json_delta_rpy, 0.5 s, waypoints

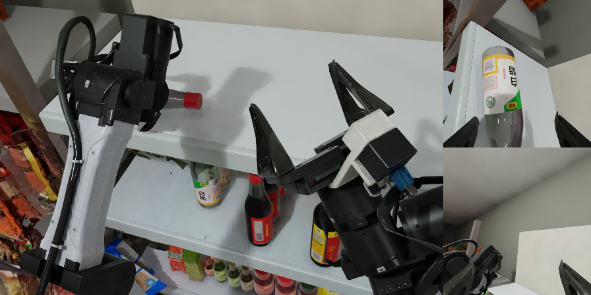R 81 -37 603, 57 44 69, 54 -84 9, 92. L 301 266 464, 72 57 -41, 61 -23 75, 79. Camera -251 -21 867, 69 15 -71, 11 -99 -11

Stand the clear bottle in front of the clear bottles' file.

{"right": {"position": {"x": 2.7, "y": 18.3, "z": -12.3}, "rotation": {"roll": -3.8, "pitch": 1.2, "yaw": -1.0}}, "left": {"position": {"x": 36.5, "y": 39.0, "z": -57.0}, "rotation": {"roll": -5.7, "pitch": 16.5, "yaw": 1.9}, "grip": 0.85}}
